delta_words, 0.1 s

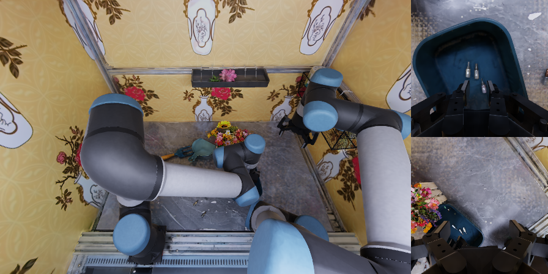R 350 562 446, 1 100 -1, 74 -1 -67, 85. L 171 784 386, -1 100 0, -96 -1 29, 26. Camera 880, -1 77 64, 100 2 0

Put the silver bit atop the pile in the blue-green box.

L right 1 up 3 away 1 tipaway 0
